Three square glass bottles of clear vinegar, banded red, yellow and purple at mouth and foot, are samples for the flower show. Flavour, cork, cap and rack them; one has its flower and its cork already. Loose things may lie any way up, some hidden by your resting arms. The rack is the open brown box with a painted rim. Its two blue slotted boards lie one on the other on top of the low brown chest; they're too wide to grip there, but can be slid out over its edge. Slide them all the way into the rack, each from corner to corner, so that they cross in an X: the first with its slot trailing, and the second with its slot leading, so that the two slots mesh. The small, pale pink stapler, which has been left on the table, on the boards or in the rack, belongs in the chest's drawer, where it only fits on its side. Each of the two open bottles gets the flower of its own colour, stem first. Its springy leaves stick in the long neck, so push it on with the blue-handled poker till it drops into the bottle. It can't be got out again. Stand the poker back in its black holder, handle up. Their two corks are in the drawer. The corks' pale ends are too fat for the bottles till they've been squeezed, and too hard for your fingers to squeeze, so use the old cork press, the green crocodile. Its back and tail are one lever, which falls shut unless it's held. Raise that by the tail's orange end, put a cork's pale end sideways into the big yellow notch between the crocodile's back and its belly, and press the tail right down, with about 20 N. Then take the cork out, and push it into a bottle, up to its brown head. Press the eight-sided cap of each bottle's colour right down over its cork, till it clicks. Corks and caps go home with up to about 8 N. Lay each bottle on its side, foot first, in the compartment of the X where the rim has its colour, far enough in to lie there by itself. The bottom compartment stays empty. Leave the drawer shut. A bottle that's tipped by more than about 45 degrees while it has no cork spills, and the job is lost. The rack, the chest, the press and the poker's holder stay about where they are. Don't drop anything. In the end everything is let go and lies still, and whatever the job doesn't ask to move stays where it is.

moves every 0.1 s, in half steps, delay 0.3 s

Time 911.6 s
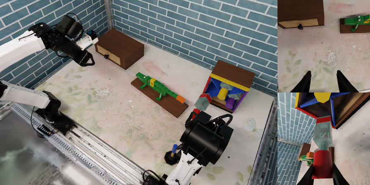C552 R560687357515521597546585474032 L442655412538585538571500430050

hold
hold
R499504498
R499504498
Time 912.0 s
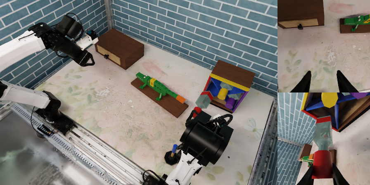C552 R560684357515517597549584477032 L442655412538585538571500430050

R499504498
R499504498
R499504498
R499504498
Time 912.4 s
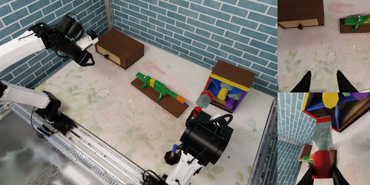C552 R560684358515517597550584477033 L442655412538585538571499430050

R499504498
R499504498
R502514496493494507490
R504522492488486514490
R520514493488486514490
R528498497491486511490
R527482507498488504490
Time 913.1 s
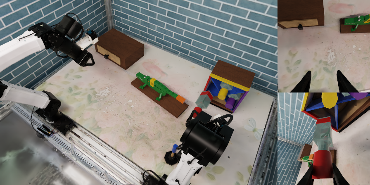C552 R562685357515520597548584476033 L442655412538585538571499430050

R525478514500492500490
R508490511500492500490
R497496507500494503490
R493498500500494503490
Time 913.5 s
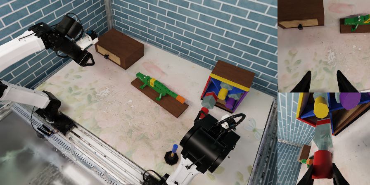C552 R568684357513521597547585475033 L442655412538585538571499430050

R493498500500494503490
R494498502
R494498502
R496496501
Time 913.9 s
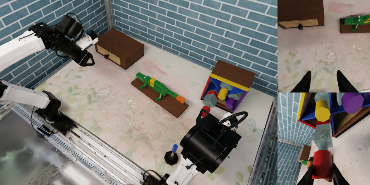C552 R569683358512521597547585476033 L442655412538585538571499430050

R498494501
R498494501
R501494502
R501494502
